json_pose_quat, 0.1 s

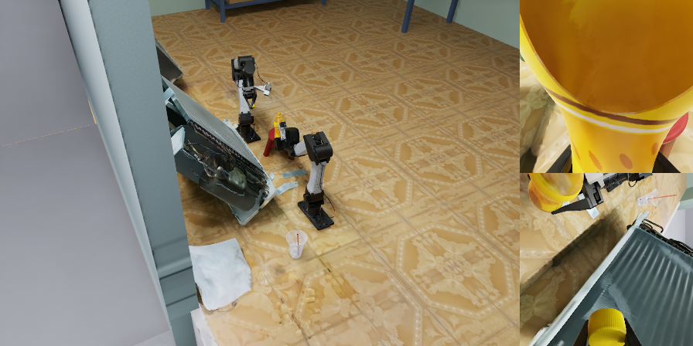R 64 -168 339, 21 68 -71, 44 58 69, 28. L -48 -51 164, -10 -94 -33, -99 10 1, 56. Camera 871 1538 1460, -34 -69 -64, -89 45 0
{"right": {"position": [0.064, -0.168, 0.339], "rotation": [0.012, 0.251, 0.889, 0.383], "gripper": 0.028}, "left": {"position": [-0.048, -0.051, 0.164], "rotation": [0.430, 0.548, -0.605, 0.385], "gripper": 0.056}}

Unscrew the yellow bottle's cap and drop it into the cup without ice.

{"right": {"position": [0.114, -0.203, 0.357], "rotation": [0.044, 0.398, 0.784, 0.474], "gripper": 0.000}, "left": {"position": [-0.092, -0.096, 0.184], "rotation": [0.508, 0.487, -0.577, 0.414], "gripper": 0.015}}
